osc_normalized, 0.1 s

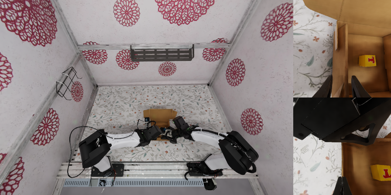R 187 -55 52, 2 72 -69, 100 -4 -1, 2. L 230 28 59, 59 -18 -79, -4 -98 19, 33. Camera -126 41 891, 63 1 -78, -1 -100 -2

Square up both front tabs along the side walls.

[0.000, 0.000, 0.000, 0.000, 0.000, 0.000, 1.00, 0.000, 0.002, 0.009, 0.000, 0.005, 0.000, 0.27]
